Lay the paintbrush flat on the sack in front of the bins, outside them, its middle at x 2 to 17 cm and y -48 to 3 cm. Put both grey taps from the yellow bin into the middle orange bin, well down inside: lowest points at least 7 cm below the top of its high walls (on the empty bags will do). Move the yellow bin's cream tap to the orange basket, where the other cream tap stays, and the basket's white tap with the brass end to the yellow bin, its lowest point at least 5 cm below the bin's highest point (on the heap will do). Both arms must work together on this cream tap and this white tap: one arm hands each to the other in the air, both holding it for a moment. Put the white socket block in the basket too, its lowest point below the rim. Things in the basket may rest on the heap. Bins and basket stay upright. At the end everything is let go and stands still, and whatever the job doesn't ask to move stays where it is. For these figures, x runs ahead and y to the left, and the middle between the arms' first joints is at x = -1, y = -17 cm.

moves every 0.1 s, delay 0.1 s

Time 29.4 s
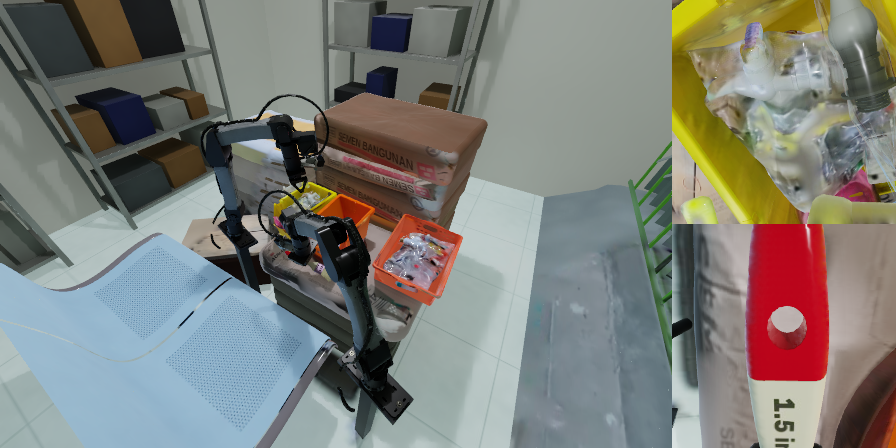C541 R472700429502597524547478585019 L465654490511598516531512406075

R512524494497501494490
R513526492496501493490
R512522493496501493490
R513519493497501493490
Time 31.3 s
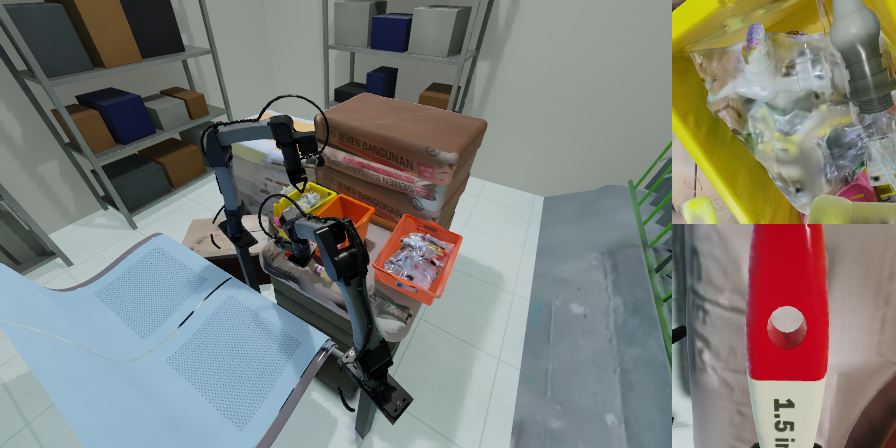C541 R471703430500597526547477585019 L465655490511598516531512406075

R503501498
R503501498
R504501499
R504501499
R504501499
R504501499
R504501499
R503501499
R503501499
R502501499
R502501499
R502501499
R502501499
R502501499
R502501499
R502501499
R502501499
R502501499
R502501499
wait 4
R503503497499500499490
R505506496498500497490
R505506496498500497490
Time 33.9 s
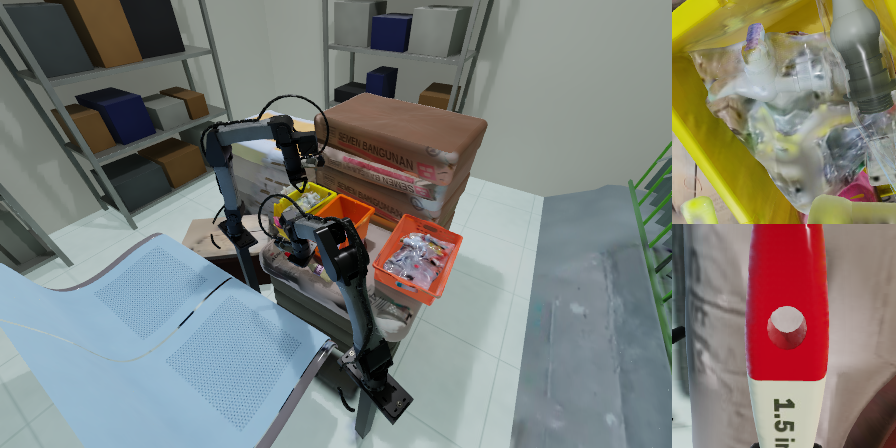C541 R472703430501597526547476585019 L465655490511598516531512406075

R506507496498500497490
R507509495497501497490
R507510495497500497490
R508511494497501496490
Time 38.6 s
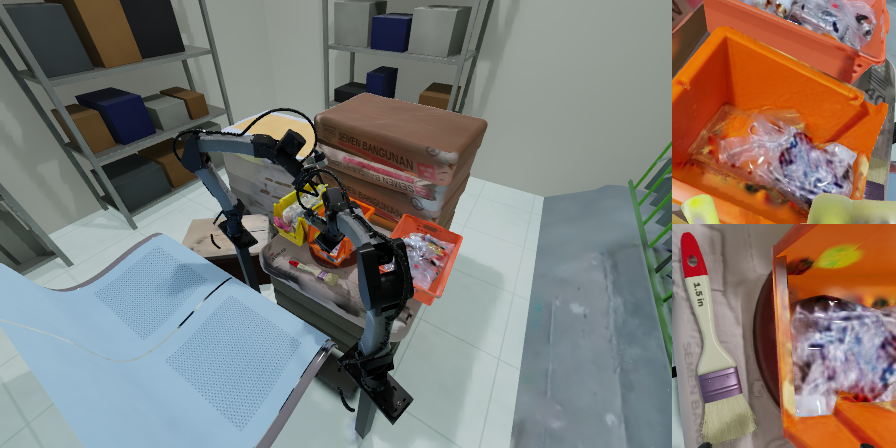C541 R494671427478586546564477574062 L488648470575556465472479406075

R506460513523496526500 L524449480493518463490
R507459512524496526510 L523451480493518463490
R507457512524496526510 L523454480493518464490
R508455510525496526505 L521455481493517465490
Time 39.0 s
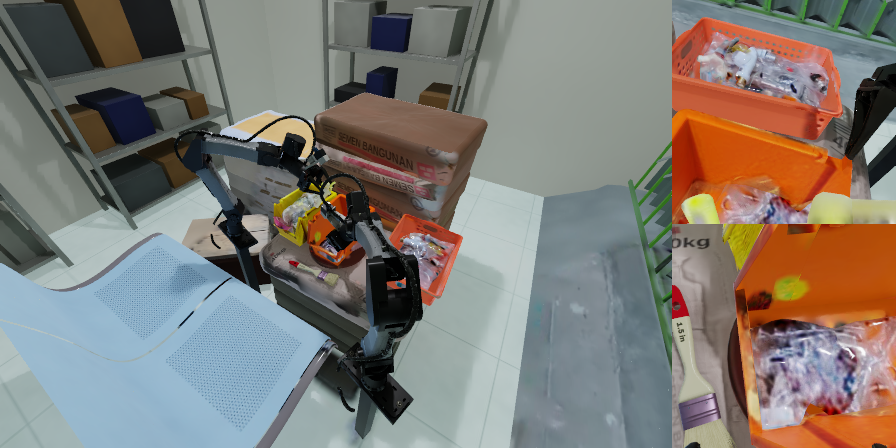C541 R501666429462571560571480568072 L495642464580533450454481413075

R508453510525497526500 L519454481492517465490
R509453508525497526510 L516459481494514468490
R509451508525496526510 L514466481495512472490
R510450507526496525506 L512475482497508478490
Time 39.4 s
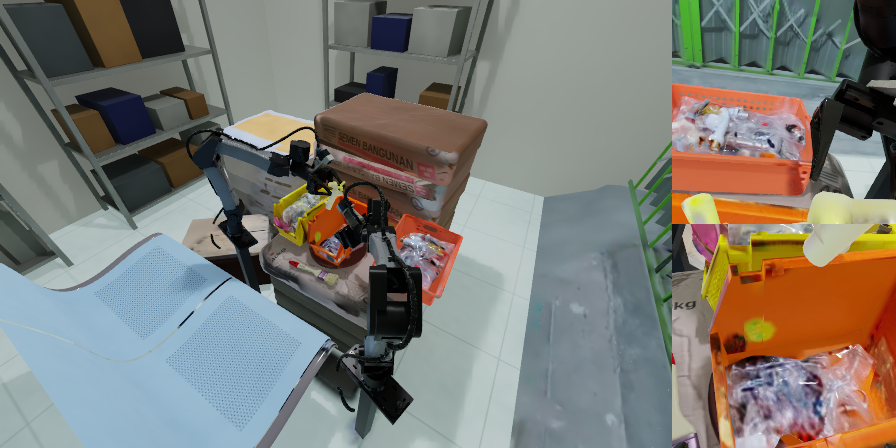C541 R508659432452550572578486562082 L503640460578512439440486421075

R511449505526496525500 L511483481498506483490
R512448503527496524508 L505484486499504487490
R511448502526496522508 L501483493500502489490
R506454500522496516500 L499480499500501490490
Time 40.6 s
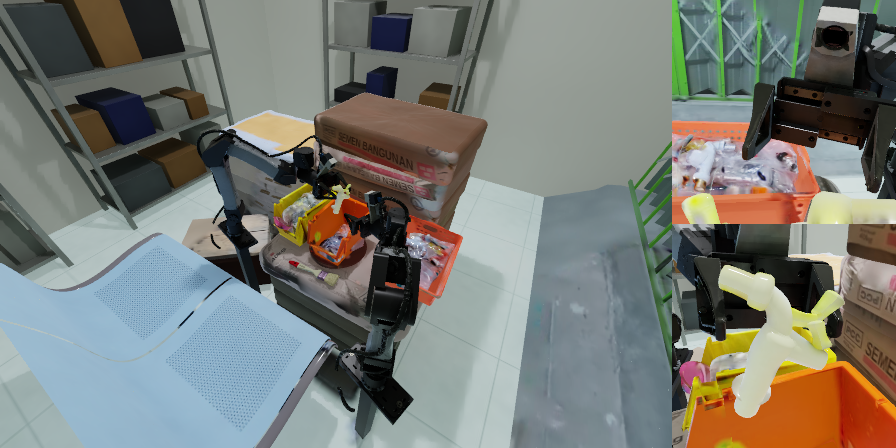C541 R516645440443501582582501557092 L507639455575502434435491425075

R492491504506499499500 L499484500500500493490
R495489503506499499500 L499484500500500493490
R497487501506500499500 L498484500500501493490
R498485500506500499500 L498484500500501493490
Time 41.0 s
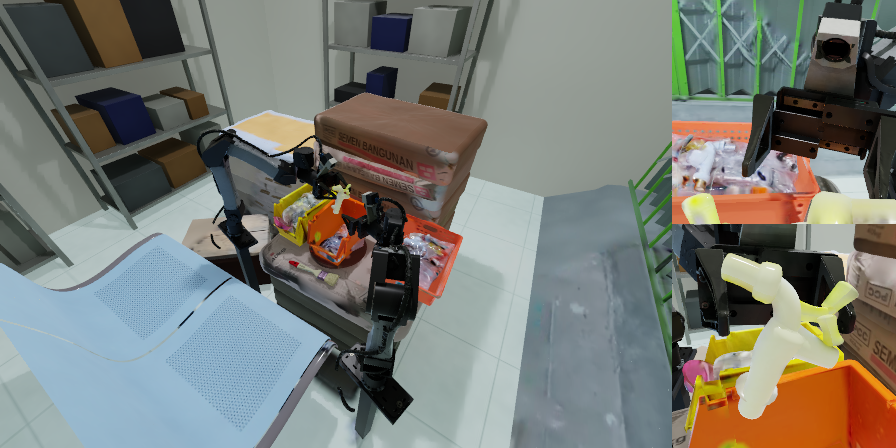C541 R515647441442501582582501558092 L507639455575502434435491425075

R498485500506500499500 L499484500500500493490
R497485500507499499500 L499484500500500493490
R497485500507499499500 L499484500500500493490
R497485499506499499500 L499484500500500493490
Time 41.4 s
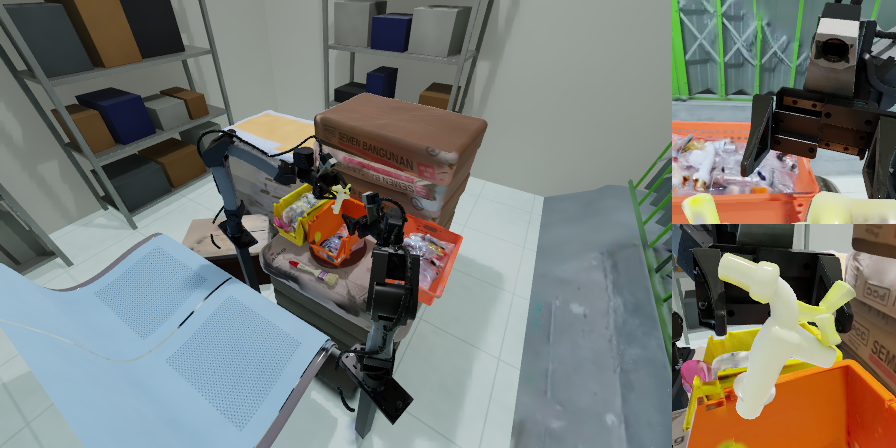C541 R515647441443501582582501557092 L507639455575502434435491425075

R497486499506499499500 L499484500500501493490
R497486499506499499500 L499485500500501493490
R497486499506499499500 L499486500500500494490
R497486499506499499500 L499487500500500494490
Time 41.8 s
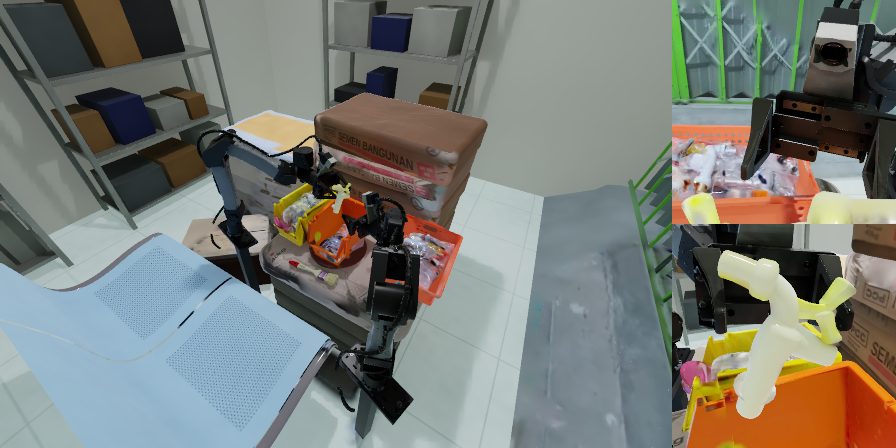C541 R515647441443501582582501557092 L507638455575501434434492425075

R497486499506499499500 L499488500500500495490
R497487499505499499500 L499488500500500495490
R498489499504499499500 L499488500500501495490
R499491500503499500500 L498488500500501495490
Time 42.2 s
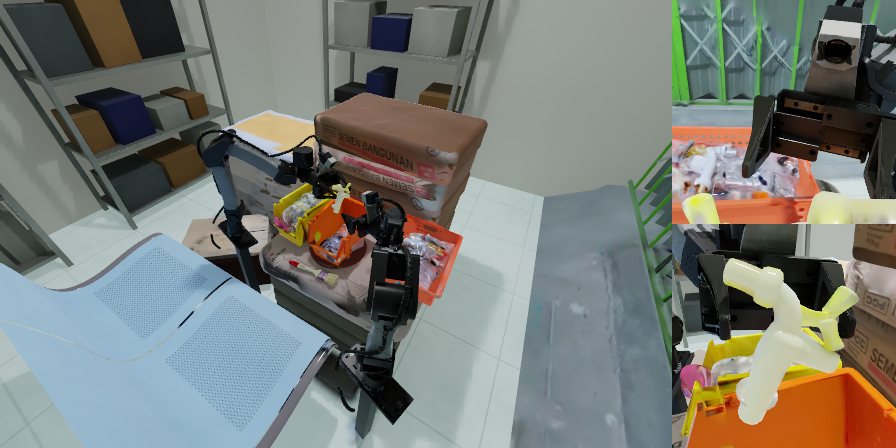C541 R515646441442499582582499558092 L507638455575501434434492425075

R499492499 L499488500500500495490
R499493499 L499488500500500495490
R499494499 L499488500500500495490
R499495499 L499488500500500495490
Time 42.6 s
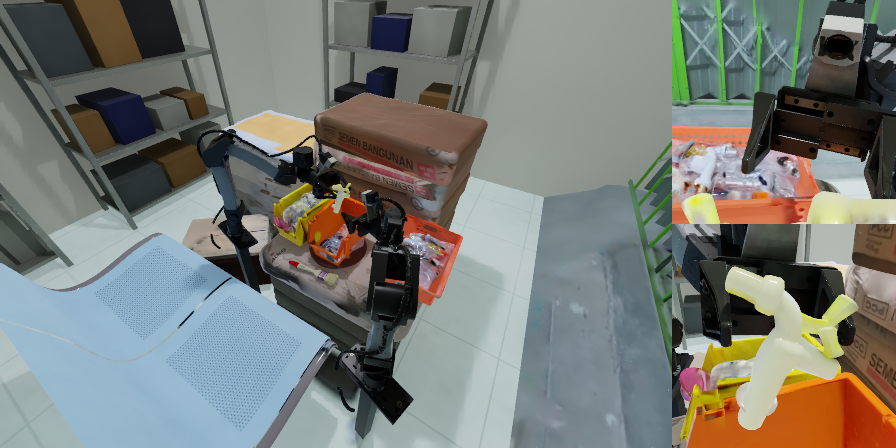C541 R514645441442498582582498558092 L507638455575501434434492425075

R499495499 L499488500500501495490
R499495499 L498489500500501496490
R499496499 L499490500500500496490
R499496499 L499490500500500496490
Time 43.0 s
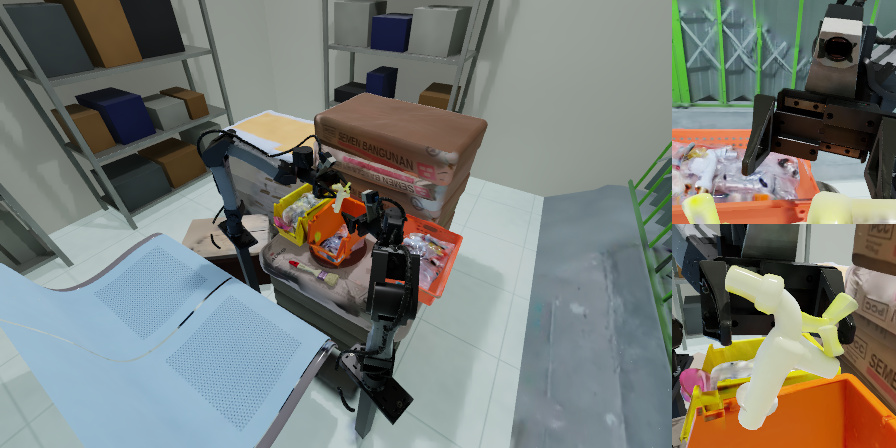C541 R514645441442498582582498558092 L507638455575500434434493425075

R499496499 L499490500500500496490
R499496499 L499490500500500496490
R499496499 L499490500500500496490
R499496499 L499491500500501497490
R499497499 L499493500
R499498499 L499494500
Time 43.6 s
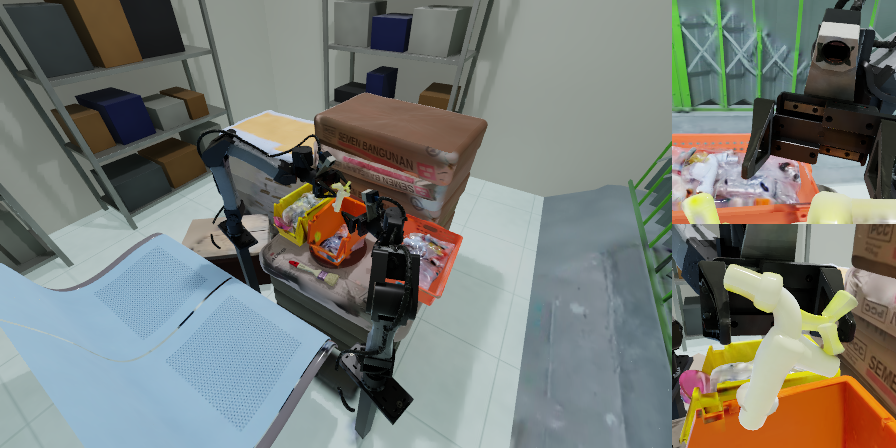C541 R515644441442498582582498558092 L507637455575499434434494425075

L499494500
L499494500
L499495500
L499494500
L499494500
L499495500
L499494500
L499495500
L499494500
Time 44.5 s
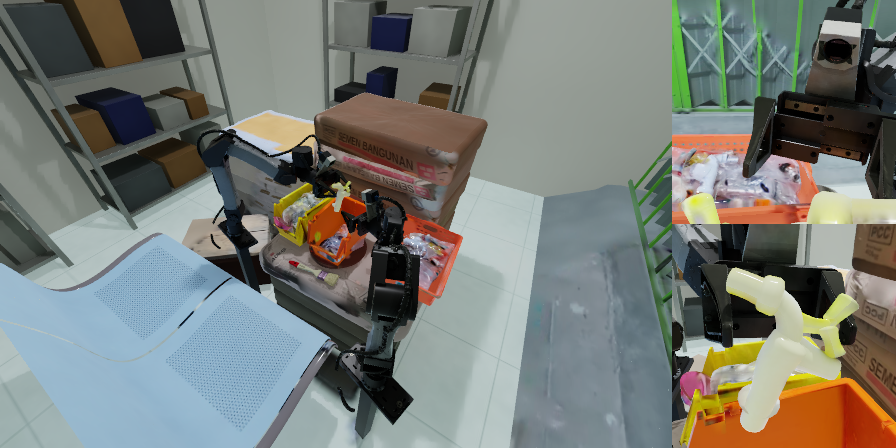C541 R514644441442497581582498558092 L507637455575499434434494425075

L499494500
R493507512501505498500 L499495500
R487512523501508497500 L499494500
R488514526501509497500 L499494500
R494517531500511497500 L499494500
R500515530500512497500 L499495500
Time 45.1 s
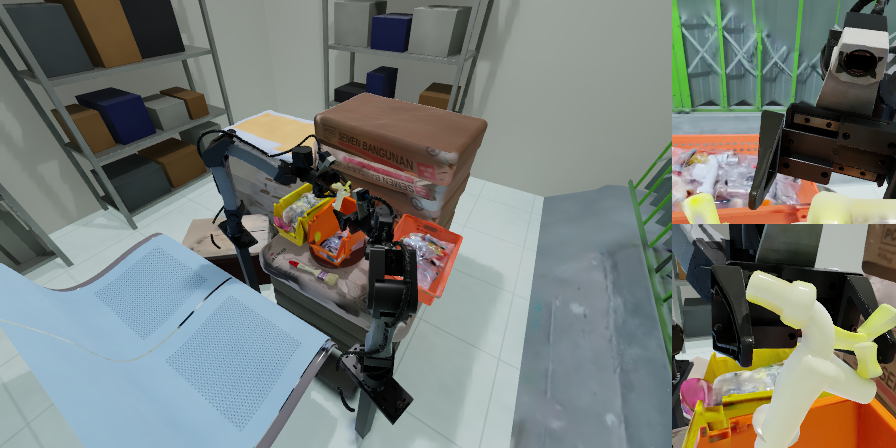C541 R508645446444497583583496556092 L507637455575499434434494425075

R500510527501511497500 L499495500
R500506524501508498500 L499495500
R502505521501507498500 L499495500
R501505519500505498500 L499495500
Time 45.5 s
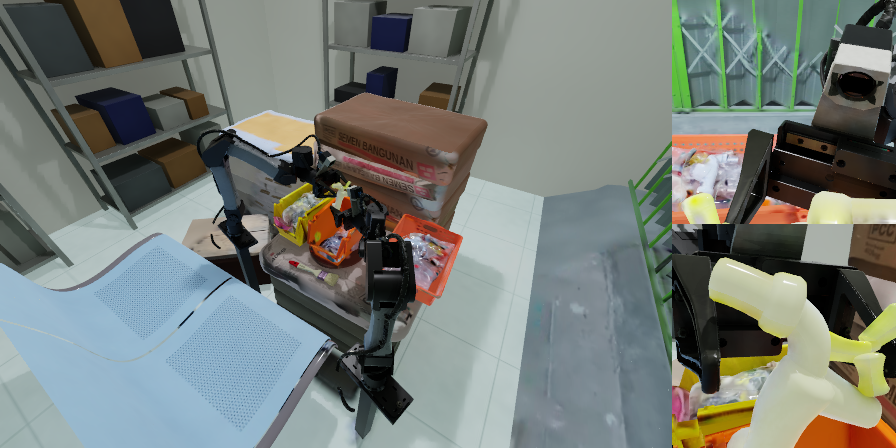C541 R505646451448497585585494552092 L507637454575499434434494425075

R501507516499504498500 L499495500
R502509512498503498500 L499495500
R501508513498503499500 L499495500
R500507515497503499500 L500496500
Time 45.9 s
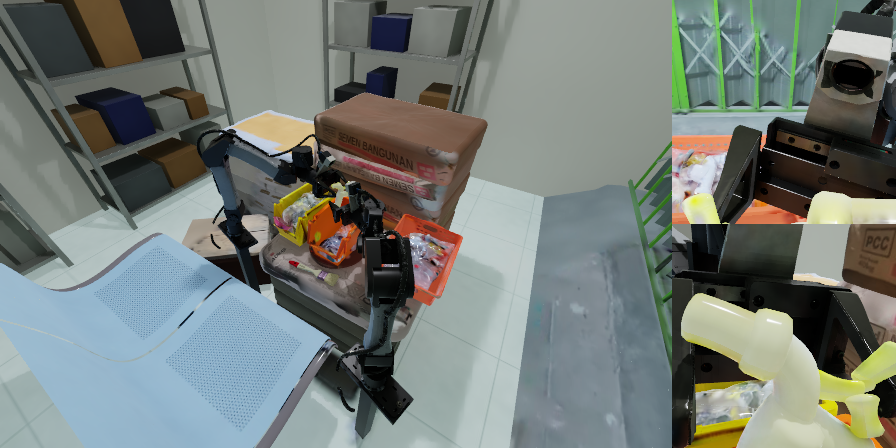C541 R504643454449494586586493550092 L507636454575499433434494426075

R500509513496503499500 L500497500
R502513510496503499500 L500498500
R503516508495503499500
R503516507495503499500
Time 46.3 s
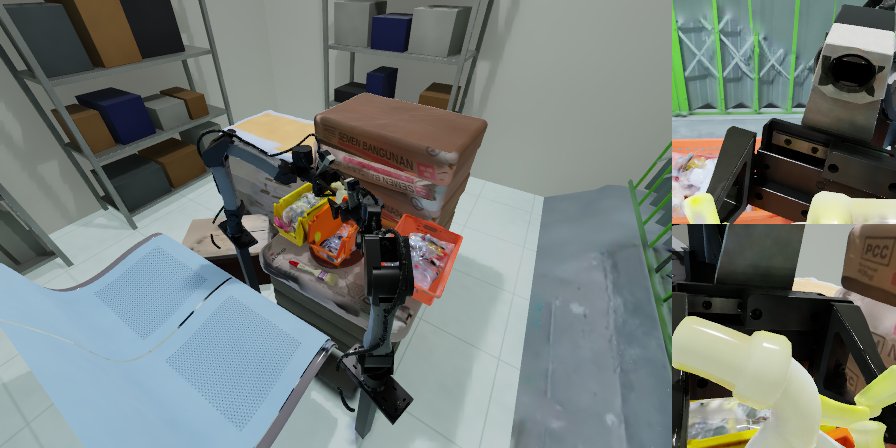C541 R504641456450494586586492550092 L507636454574498433433495426075

R503516507496503499500
R504515507496502499500
R504515507496502499500
R504515507496502499500
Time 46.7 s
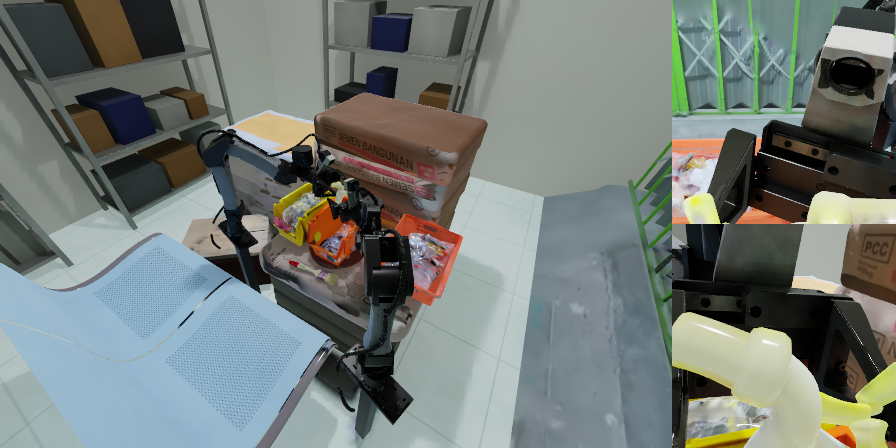C541 R503642456450494586586492550092 L507636454574498433433495426075

R504514507496502498500
R504514507496502498500
R504515507496502499500
R504515506497502499500
R504515506497502499500
R504515506497502499500
R504515506497502499500
R504515506497502499500
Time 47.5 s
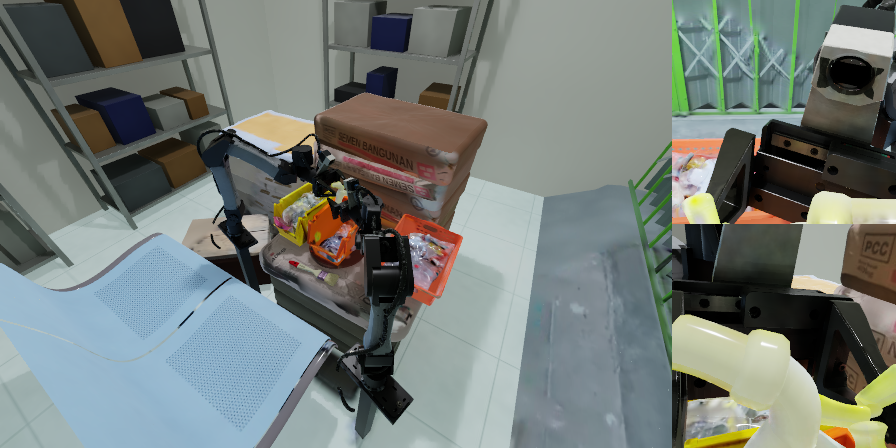C541 R503642457450495586586493550092 L507635454574498433433495426075

R504513505497502499500
R503507503
R503503502
R503502501
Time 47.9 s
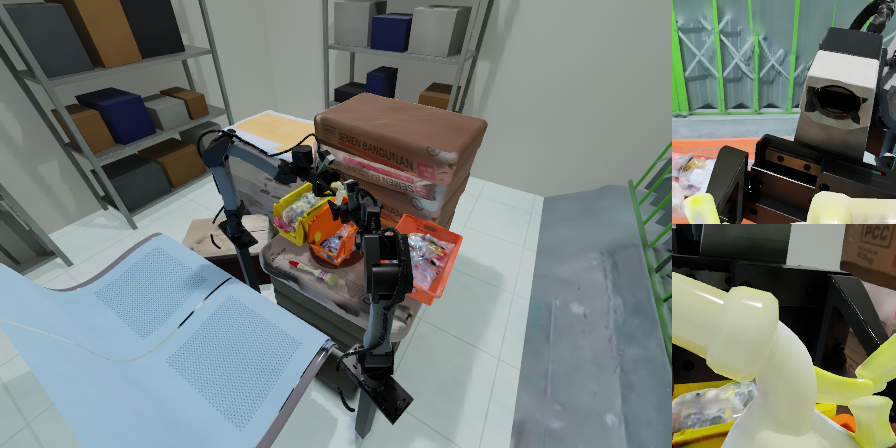C541 R504645458451497587587493549092 L507635454574498433433495426075

R502502501
R502502501
R502502501
R502502501
R502502501
R502502501
R502502501
R501502501
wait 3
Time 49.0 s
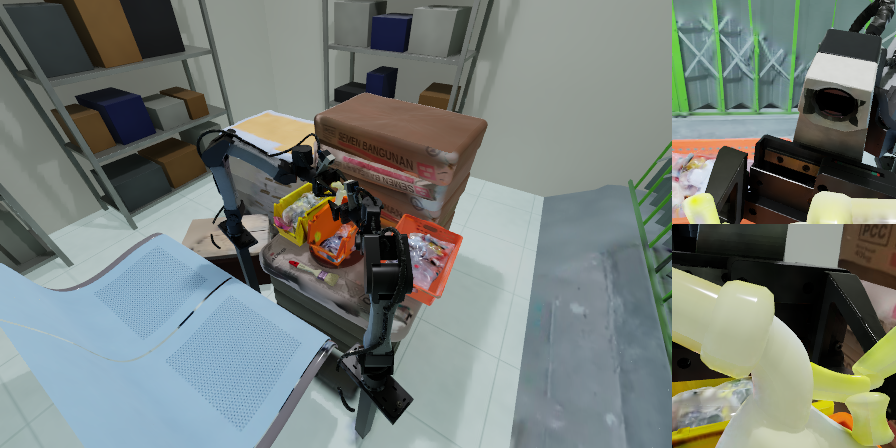C541 R504645458451498587587493549092 L507635454574498433433495426075

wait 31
R500497500
R500495500
R500495500
R500497499
R500498499500500500460
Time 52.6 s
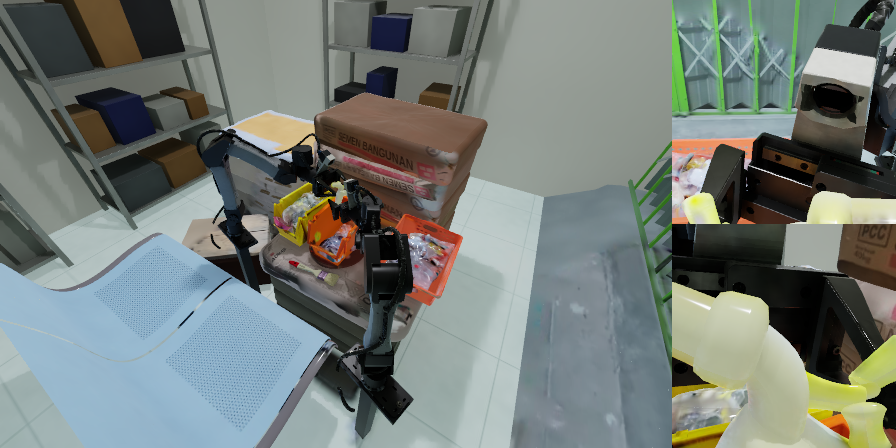C541 R504645458451498587587493549092 L507635454574498433433495426075

R500498499500500500460
R500498499500501500460
R500498499500501500460
R500498499500501500460
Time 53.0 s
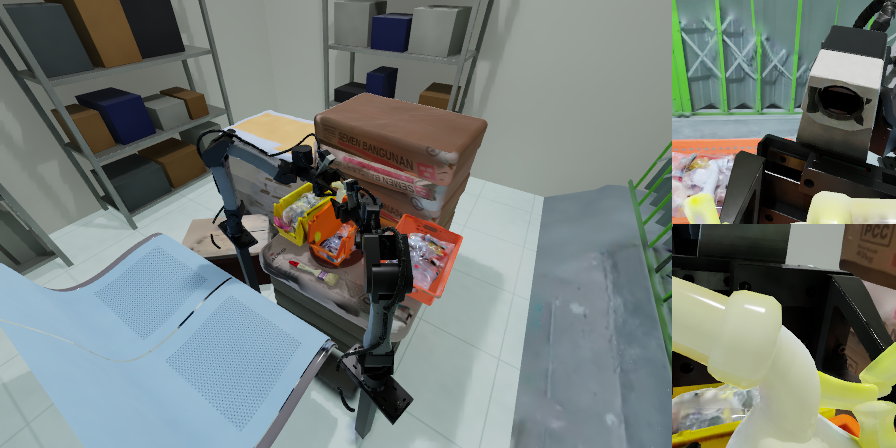C541 R504645458451498587587493549069 L507635454575498434434495425075

R502498499500501500460
R502498499
R502498499
R501498499
R501498499
R501498499
R501498499
R501498499
R501498499
R501498499
R502498499
R501498499
R501498499
R501498499
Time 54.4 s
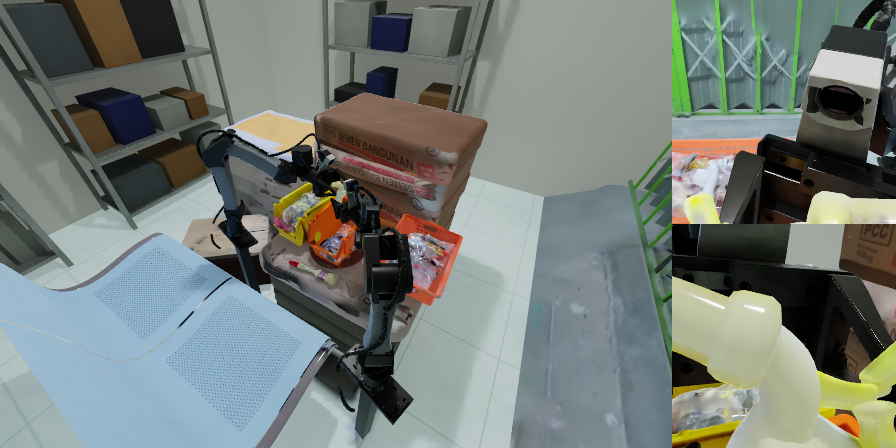C541 R504645458451498587587493549069 L507635454575498434434495425075

R501498499 L499500499500500500520
L499500499500500500520
L499500500500500500517
R500495498 L501500502
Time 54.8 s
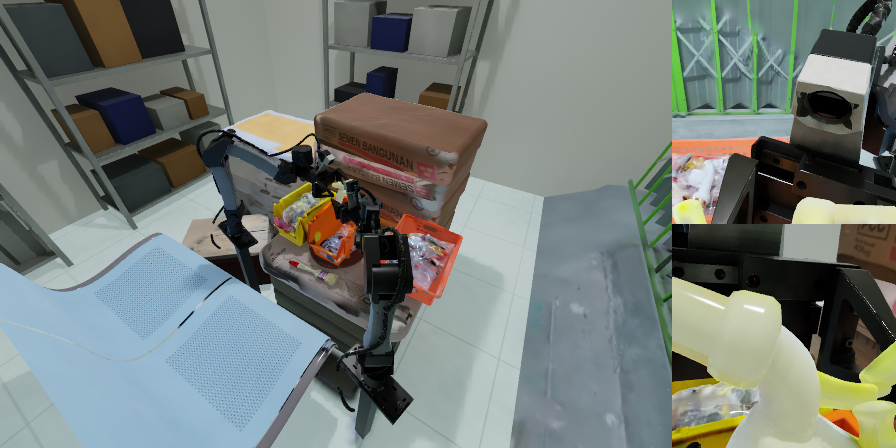C541 R504646459452500588588495548069 L507635454574498432432494427093

R499494498503499500490 L502501503
R498494498503499500490 L502501503
R498493498503499500490 L503500503500497499500
R499493498503499500490 L503501503500497499500
R499494498503499500490 L491501514500497500500
R499494498503499500490 L480502524500496500500
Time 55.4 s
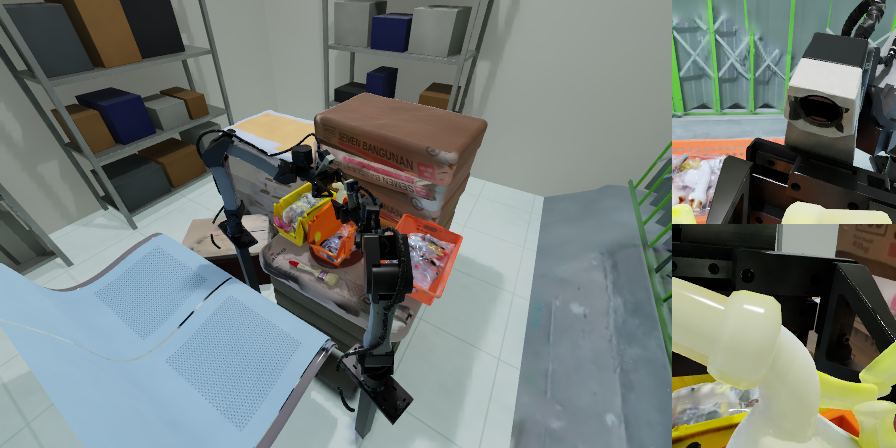C541 R504646459452500588588495548069 L506635454573498432432494427093

R499493498503499500490 L470502530501497500500
R498494498503499500490 L480500523
R506494485503499500490 L488504516500496504491
R514495472502498499490 L493511514500494509491
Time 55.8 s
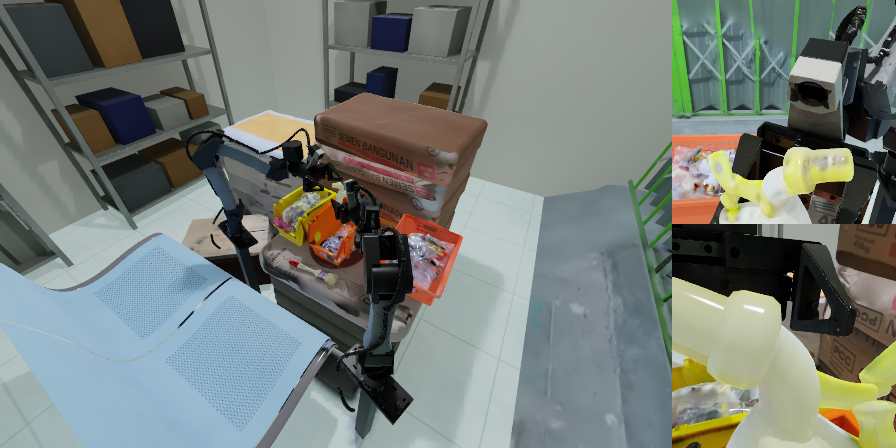C541 R504646458452500588588494548069 L498633461575496434433495426091

R519497462502498498490 L493516516499491513495
R524498462498495493490 L494516519499487517500
R524504466493492489490 L497520521499484521500
R526513470487489485490 L500524524499481524490
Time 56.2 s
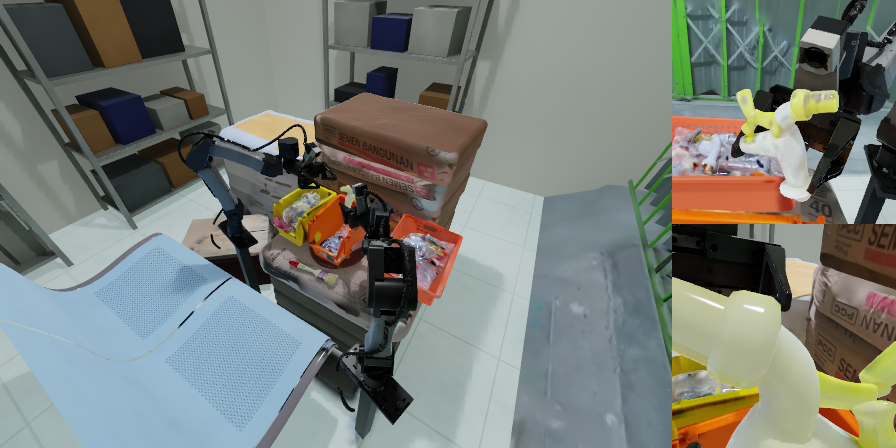C541 R513643449455501589589491545069 L494634463577503436437488424085

R525520471483487483490 L501523526500479526490
R523520472481486482490 L501520528501478526495
R521520470481485481490 L500518528501477525500
R520521467480485482490 L498520528501478526490
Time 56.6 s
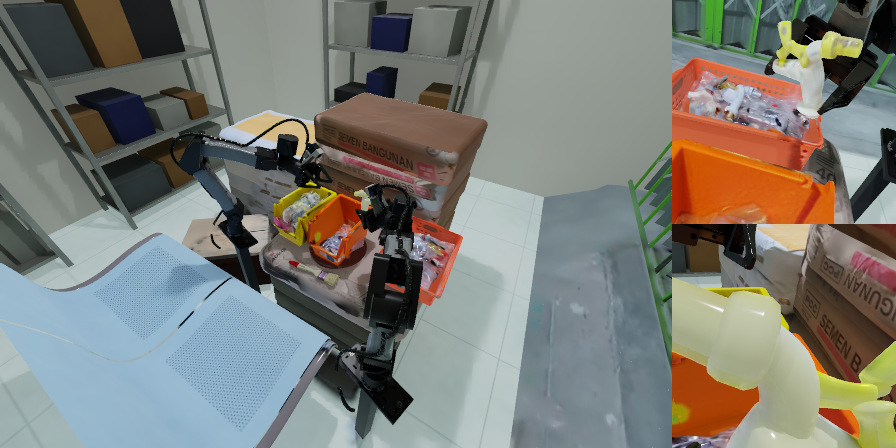C541 R526645443454522586585482550069 L492638468583520448453474415075

R520522465480484482490 L497522527501478527490
R521525464479484484490 L495522527501478527494
R521530465477485485490 L494521527501478526500
R521533464476485486490 L494524527501478527490
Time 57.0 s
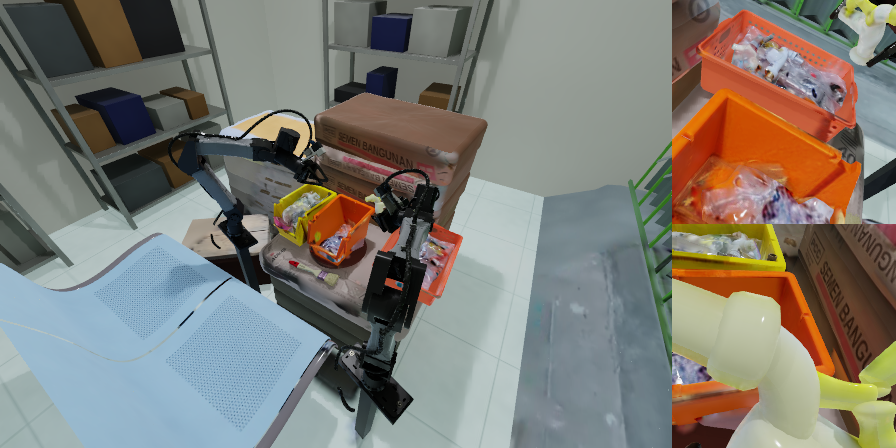C541 R538645436456545578575471559069 L490641474584539462476465410065

R521531463476486486490 L494525526501479528490
R524527463477487485490 L494526525502479528495
R525525463478488485490 L492527525502480528500
R526524464478489486490 L490526525502480528489
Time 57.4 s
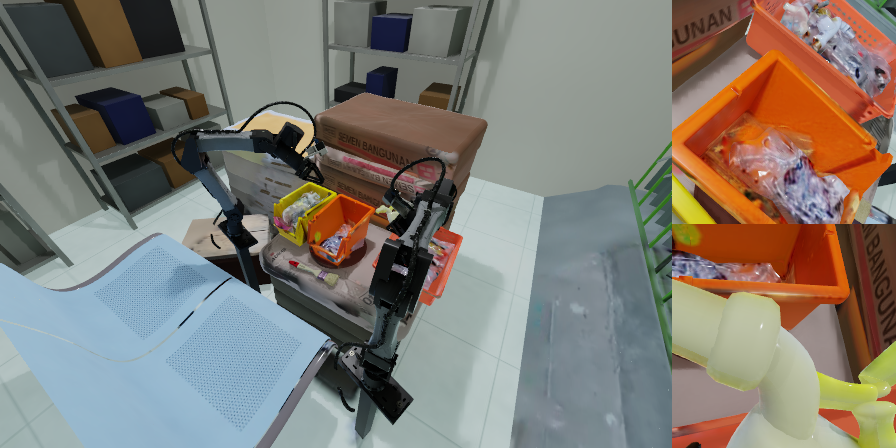C541 R548650428461567563564470571069 L489644480578557475500460408056

R526524464478489486490 L489525526502480528489
R528523466477490486490 L488524525502480528495
R528522465477490486490 L487524525503480528500
R529521466478490486490 L485524525503481529490
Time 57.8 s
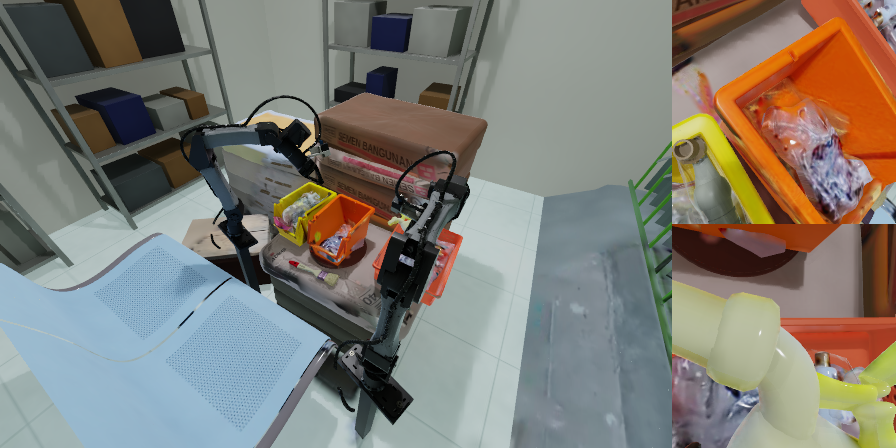C541 R560653421473583548552471580069 L487647485566574486524461411045

R530521465478491486490 L484523525503481529490
R527526468479492489490 L483523525503481529495
R523530472479493491490 L482523525503481529500
R516540477481494495490 L484519520503486523500
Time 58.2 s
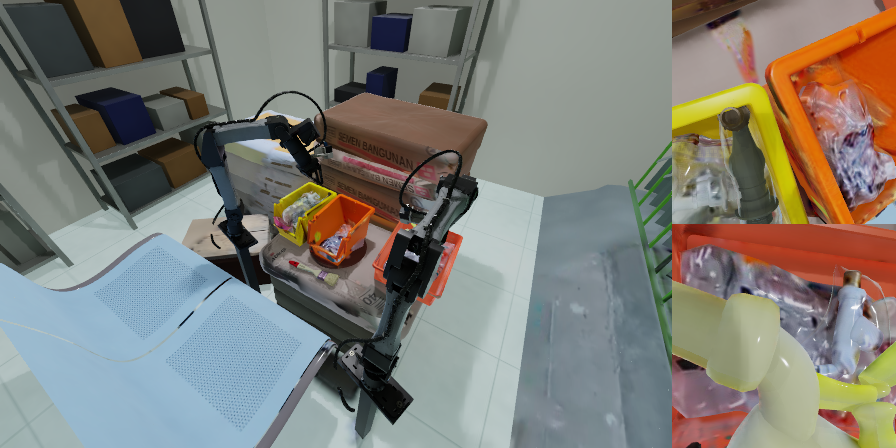C541 R570657413487594531541476588069 L485651489549587493545468417036

R511548482483495499490 L485515516504491516500
R504555487486497503490 L487512513505494511500
R502556492489498506490 L491508511505496508500
R500551497492499506490 L494507511505497506500
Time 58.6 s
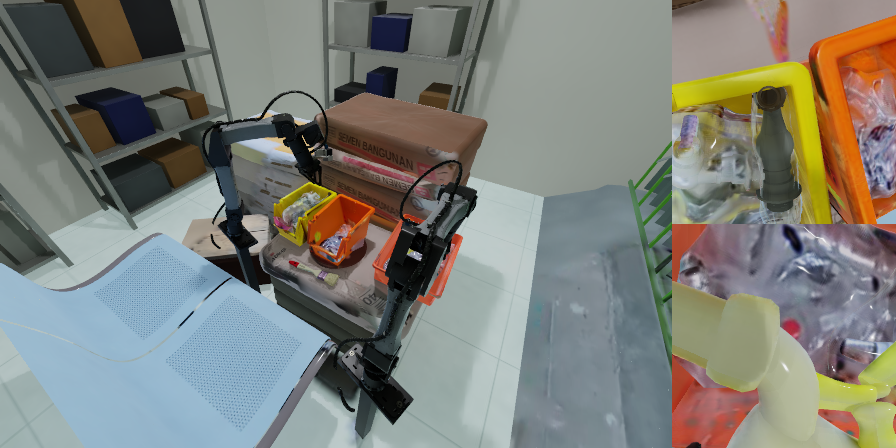C541 R574668408492598517536487592069 L483653490538592495555473421036

R499536499495500506490 L496506510505498505500
R497531499496500506490 L497506510505498505500
R496528498497500506490 L497506510505498504500
R494530496496500507490 L497506510505498504500
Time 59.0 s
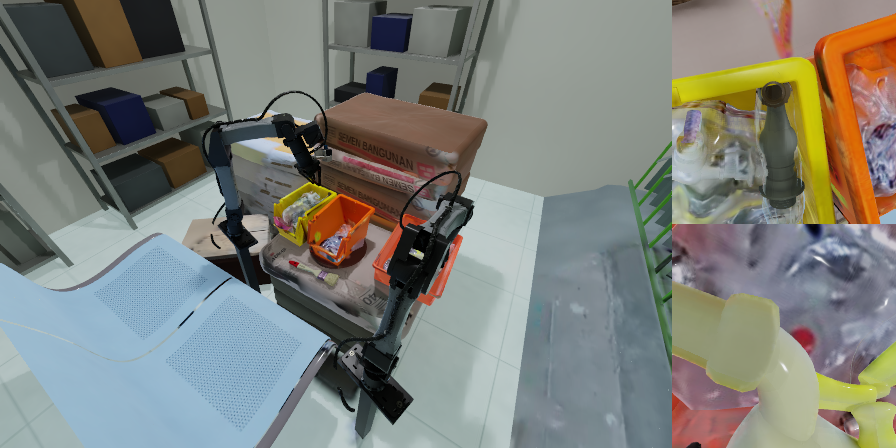C541 R576677408491599514536490593069 L482653490537593495556473422036

R493529495495500507490 L497506511505498504500
R494524496496500507490 L498506510506498504500
R493522495496500506490 L497506510505498504500
R492522495496500506490 L497506510505498504500
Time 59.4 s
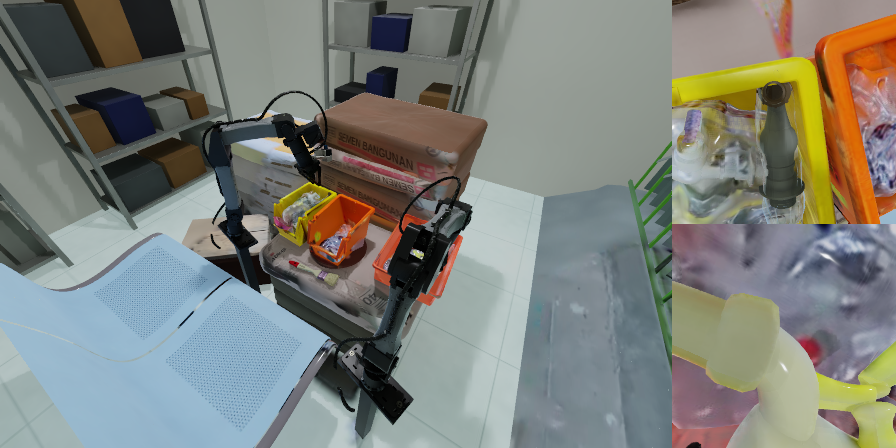C541 R576681409491599513535491593069 L482653490537593495556473422036

R492523494496500507490 L498506510505499504500
R492523494496501507490 L497505510505499504500
R492523494496501507490 L497505510505499504500
R491521494496500507490 L497505510505499504500
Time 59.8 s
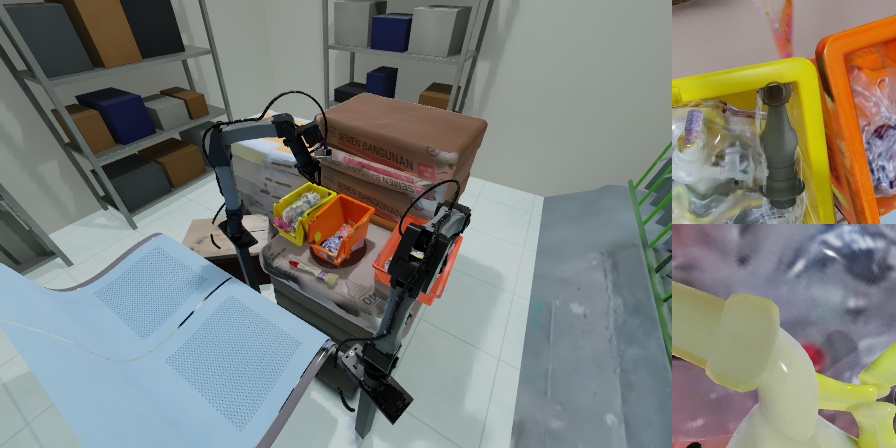C541 R576684409491599513535490593069 L482653490537593495556473422036

R491518494496500507490 L498506510505499504500
R491516494496501507490 L498506510505499504500
R491515493496501507490 L497506510505499504500
R490515493495500507490 L497505510505499504500
